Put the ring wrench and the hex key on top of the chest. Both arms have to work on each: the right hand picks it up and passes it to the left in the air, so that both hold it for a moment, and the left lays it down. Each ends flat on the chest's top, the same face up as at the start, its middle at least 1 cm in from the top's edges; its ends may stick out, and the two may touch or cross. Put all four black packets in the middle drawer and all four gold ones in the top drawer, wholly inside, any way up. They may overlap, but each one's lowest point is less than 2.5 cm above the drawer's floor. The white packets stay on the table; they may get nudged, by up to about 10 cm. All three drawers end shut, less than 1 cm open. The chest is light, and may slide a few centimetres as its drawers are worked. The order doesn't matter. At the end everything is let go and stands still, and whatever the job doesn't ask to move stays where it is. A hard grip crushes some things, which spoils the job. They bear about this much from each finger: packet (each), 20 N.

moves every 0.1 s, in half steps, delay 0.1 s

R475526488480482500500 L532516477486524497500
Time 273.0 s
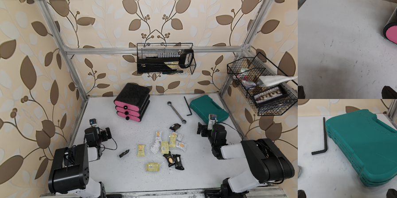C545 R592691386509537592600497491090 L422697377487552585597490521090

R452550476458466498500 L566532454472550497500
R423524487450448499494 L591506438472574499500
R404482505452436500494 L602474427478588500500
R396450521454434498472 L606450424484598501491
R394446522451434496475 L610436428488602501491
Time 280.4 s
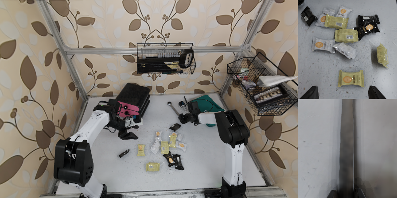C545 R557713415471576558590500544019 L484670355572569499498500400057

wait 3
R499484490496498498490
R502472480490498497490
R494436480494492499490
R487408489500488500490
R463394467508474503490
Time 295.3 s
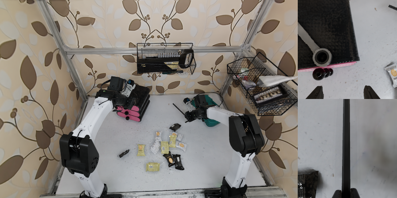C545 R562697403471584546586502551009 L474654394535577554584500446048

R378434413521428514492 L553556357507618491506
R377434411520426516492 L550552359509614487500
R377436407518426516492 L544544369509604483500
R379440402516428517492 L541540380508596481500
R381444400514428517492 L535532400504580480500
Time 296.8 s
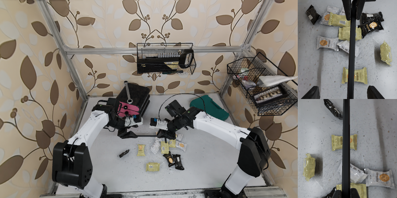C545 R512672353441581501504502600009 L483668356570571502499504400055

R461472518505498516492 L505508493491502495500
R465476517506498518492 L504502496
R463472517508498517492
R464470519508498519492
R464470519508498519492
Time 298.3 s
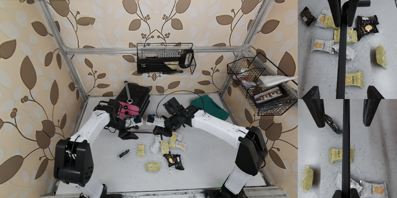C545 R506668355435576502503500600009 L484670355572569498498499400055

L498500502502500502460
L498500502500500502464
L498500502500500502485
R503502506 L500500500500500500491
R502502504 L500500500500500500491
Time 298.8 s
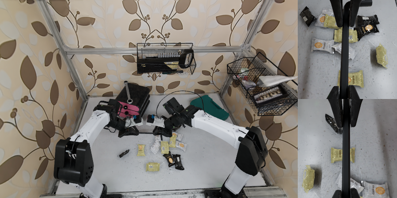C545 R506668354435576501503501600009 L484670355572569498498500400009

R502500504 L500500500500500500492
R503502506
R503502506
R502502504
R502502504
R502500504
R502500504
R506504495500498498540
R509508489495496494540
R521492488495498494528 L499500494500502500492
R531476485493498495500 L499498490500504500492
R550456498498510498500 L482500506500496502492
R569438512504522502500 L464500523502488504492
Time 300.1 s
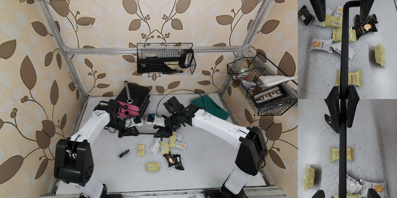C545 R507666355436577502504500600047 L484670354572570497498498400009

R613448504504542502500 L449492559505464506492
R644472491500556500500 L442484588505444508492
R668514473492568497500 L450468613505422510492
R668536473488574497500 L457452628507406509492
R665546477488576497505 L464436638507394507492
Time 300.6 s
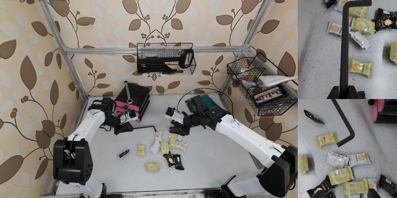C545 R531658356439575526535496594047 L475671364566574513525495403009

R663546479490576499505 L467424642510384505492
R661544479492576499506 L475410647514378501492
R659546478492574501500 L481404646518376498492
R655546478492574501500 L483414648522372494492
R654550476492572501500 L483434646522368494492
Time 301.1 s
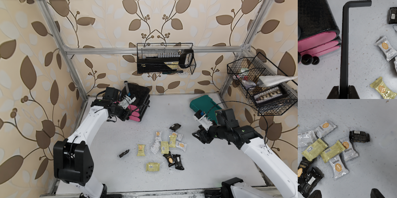C545 R565663355459574553577497563054 L472662386539579548578498438009

R642548475492568501500 L490466637520370494492
R632546476492562501500 L498478629522374498492
R604544477490550503500 L509478628532390495492
R586542476490540503500 L515472625537404493492
R550538477490526505500 L504490594534428495492
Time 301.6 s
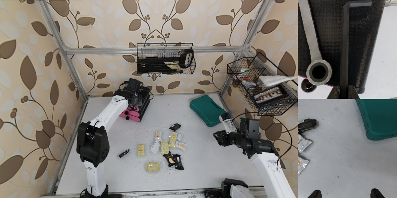C545 R594667353488574566598497521054 L478662409500577564600501498009

R528532479492514505500 L492510563528448497492
R507526483494504505500 L481514530520466500492
R497524486494500505500 L482506522520476500492
R493524487494498505500 L489502517516484501492
R491522487494496505500 L493504511512490501492
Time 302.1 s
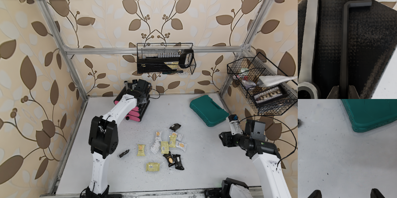C545 R601669352495575566599498511054 L479668417486573567598500520009

R491522487494496505500 L493502507508492501492
R491522487494496505500 L493500507508494503492
R491518489496496504500 L494498505506494503492
R491512493 L492498505506494503492
R493506495 L494498505506494503492
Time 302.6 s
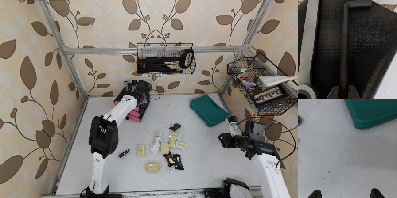C545 R600671351493576565599499511054 L479668418486572568598499521009

R496502496 L492498505506494503492
R498502498 L494498505506494501492
L494496503504494502492
L494496503
L496496500
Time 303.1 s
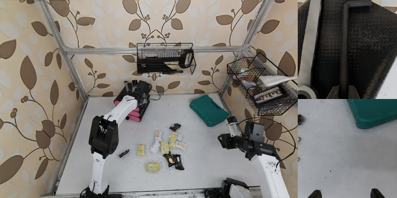C545 R600671351492576565599500512054 L479669418484571569597500523009

L498496502
L498498502
hold
hold
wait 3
L497504494498500500522
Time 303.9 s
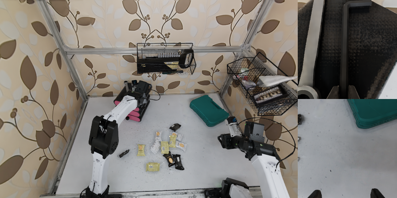C545 R600672351492576565599500512054 L478669418482570569597501524009

L495508488494500503522
L499488488496502502517
L503466490
L512430497508512497500
L521400506521518492500
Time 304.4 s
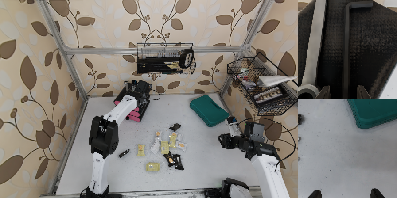C545 R600672351492576565599500512054 L478667418482570569597501525030

L504418478524532496500
L487430449526544496500
L463460425526558498510
L452476434530566497510
L445514447534570499509
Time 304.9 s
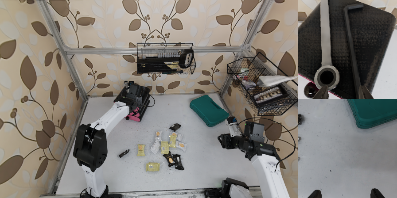C545 R600672351492576565599500512054 L473662407495565576600499507037

L454542454538574501500
L467572463534568501500
L475580472532560499500
L500560500528548497500
L514548521522538498500
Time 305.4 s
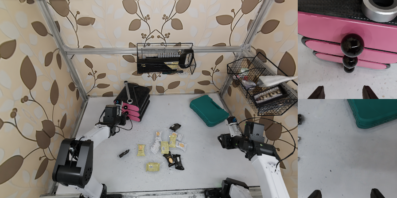C545 R600672351492576565599500512054 L455683394516561578598499480043

L527530532516528497500
L524520524512520497500
L523502514510516497500
L519492508508514497500
L516490505506512497500
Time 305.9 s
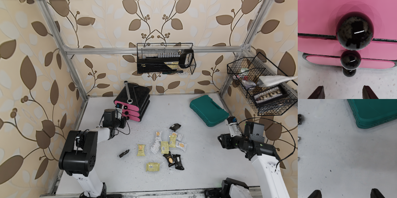C545 R600672351492576565599500512054 L456691398523557579596500472043

L516492503506512497500
L516492503506512497500
L514492501504512498500
L512496501504510498500
L508498499502506500500
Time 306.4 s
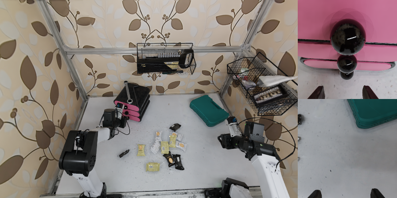C545 R600672351492576565599500512054 L458690398526555579595500469043

hold
hold
hold
hold
L501508514
L503514528500496500500
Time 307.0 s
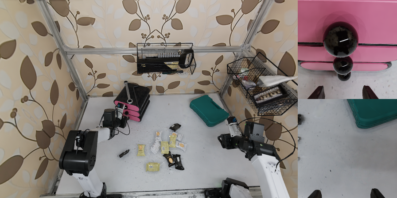C545 R600672351492576565599500512054 L458690398528555579594500466043

L508516545
L512506561
L511490557506496499500
L514484545506498499500
L508484525504498500495
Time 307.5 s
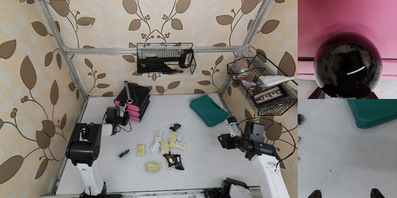C545 R600672351492576565599500512054 L460695406529556578594499466043

L505488516502496500495
L503492510500496500495
L503494508500496500495
L501494508500496500495
L501494508500496500495
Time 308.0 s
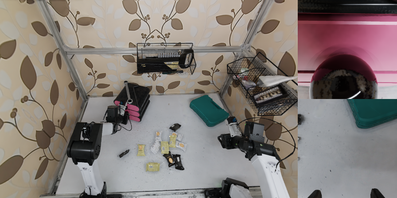C545 R600672351492576565599500512054 L460694407529555578594500465035

L501494506500496498495
L498498504500496498495
L496500502500498498495
L494500503500498500495
L494500503500498500495
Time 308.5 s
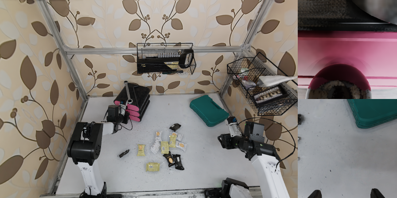C545 R600672351492576565599500512054 L461693408529554579594500466029

L496500502500498500495
L495496486502502500509
L493492470504504500500
L482494431
L472496394502506500500
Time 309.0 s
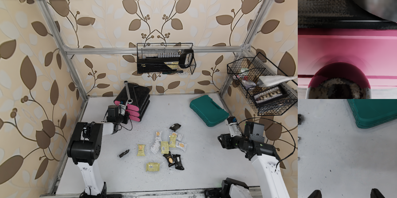C545 R600672351492576565599500512055 L461693407529554579594500466029

L464502371496506500500
L464504367494508501500
L466506371496508500500
L466506372496508500500
L472504390498506500500
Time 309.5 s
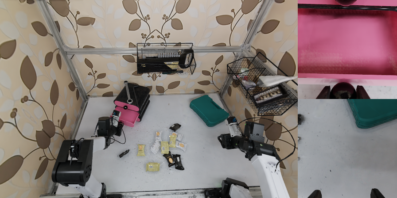C545 R600672351492576565599500512055 L453693384528555578594499467029

L476502408
L482498435502502500500
L486496455
L494496472
L496496482
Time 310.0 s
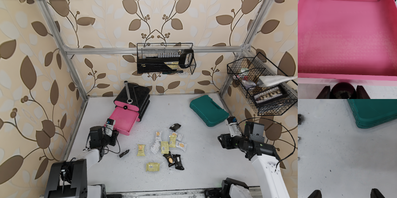C545 R600672351492576565599500512055 L448693371528556578595499467029

L499494488
L501494488
L501494488506502501500
L501494488
L501496492
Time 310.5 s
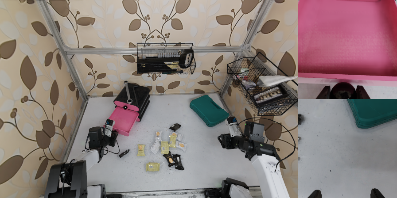C545 R600672351492576565599500512055 L447693370527556578595499468029

L504494498
L504494502
L504496502
L504496502
L504496502
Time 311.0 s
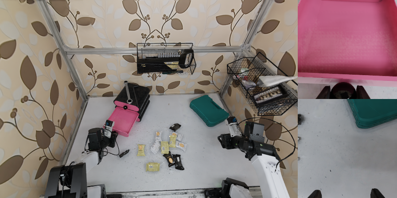C545 R600672351492576565599500512055 L447693369527556579595499468029

L504496502
L504496502
L504496502
L504496502
L504496502
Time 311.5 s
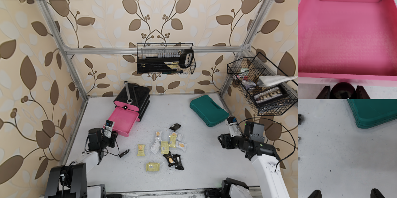C545 R600672351492576565599500512055 L447693369527555579595500468029

L507504493496504498522
L511512487492508497522
L507512467488508497512
L503512449484508497500
L501516424478518496500
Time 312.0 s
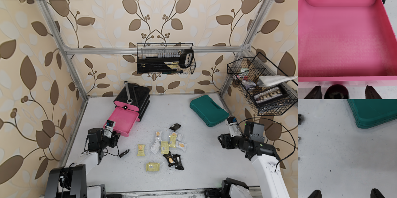C545 R600672351492576565599500512055 L449690368532553579593501462050

L505530401470528497500
L494540390461536491500
L486538387457544488500
L485526395457548486506
L499516400459554486506
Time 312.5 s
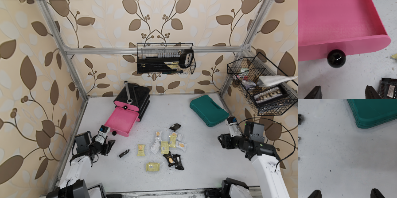C545 R600672351492576565599500512055 L442689356542558570586498450051

L523526398457558486506
L533532397455558488500
L542534412459550490500
L542532430463540491500
L545532444469528491500
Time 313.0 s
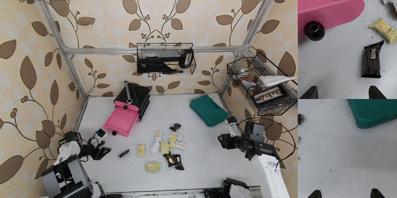C545 R600672351492576565599500512055 L441692346559567545567490427058

L548536455471518493500
L549532459471512491500
L544532458471508491500
L531526461471502491500
L521522464471498491500
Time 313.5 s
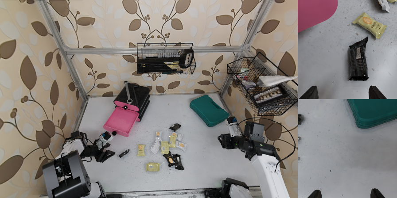C545 R600672351492576565599500512055 L447695344565567536557488419058

L515518465471496491500
L515518463471496491500
L515518463469496491500
L515518463469496491500
L515516465471496491500
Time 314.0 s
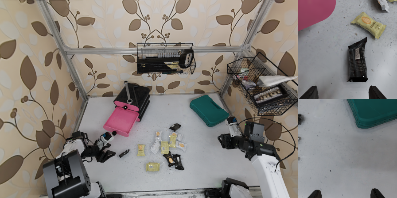C545 R600672351492576565599500512055 L448696343565567534557486419058

L511510469477498494500
L510504477486498495500
L507502485492500497500
L503500492
hold
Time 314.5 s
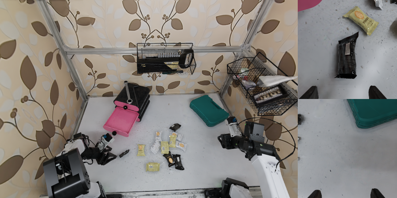C545 R600672351492576565599500512055 L449698339567569528558476422058

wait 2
L498500504
L498498504
L498500504
L498498504
L498500504
L498500504
L498500504
L507506532506496503500
L518514561510490505500
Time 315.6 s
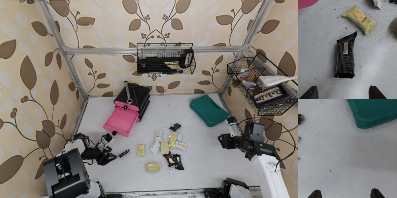C545 R600672351492576565599500512055 L449698339567569528557475422058

L546526566510494503500
L566536560506498501500
L555550535500496500500
L538558517496494500500
L517550507496490500500
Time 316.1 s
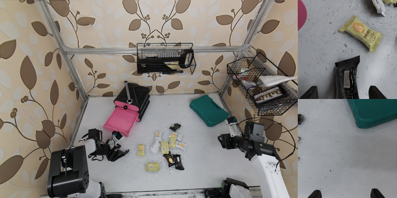C545 R600672351492576565599500512055 L461705345568569526553478418058

L507536507500492500500
L505520510502494500500
L505514506
L504510502
L502506500
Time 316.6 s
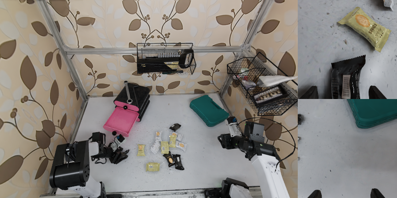C545 R600672351492576565599500512055 L463711345568569526555476420058

L500504502498498500495
L500504502498498500495
L500504502498498500495
L500502502500498500495
L500500502500498500495
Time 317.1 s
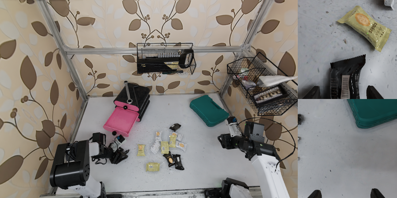C545 R600672351492576565599500512055 L463712345568569526556475421052

L500500502500498500495
L500502500498500500495
L500502500498500500495
L500502498500500500495
L500500500500500500495
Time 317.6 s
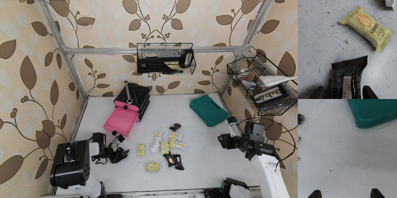C545 R600672351492576565599500512055 L463712345568569526556475421043

L500500500500500500495
L500500500500500500495
L500500500500500500495
L500500500500500500495
L500500500500500500495
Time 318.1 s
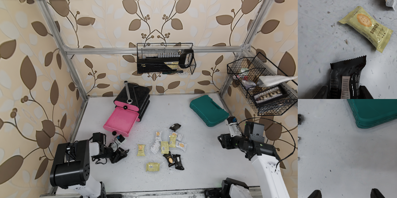C545 R600672351492576565599500512055 L463712345568569526556475421034

L500500500500500500495
L500500500500500500495
L500498500500500500495
L500498500500500500495
L500498500500500500495
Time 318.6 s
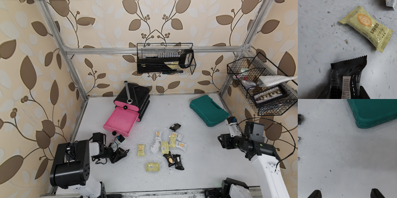C545 R600672351492576565599500512055 L463712345568569526556475421028

L500498500500500500495
L500494500500500500507
L500490500
L500490500
L500490502
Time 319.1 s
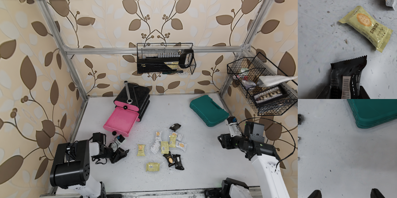C545 R600672351492576565599500512055 L463712345568569526556475421028

L500490504
L498492504
L499492506
L499492506
L499492506
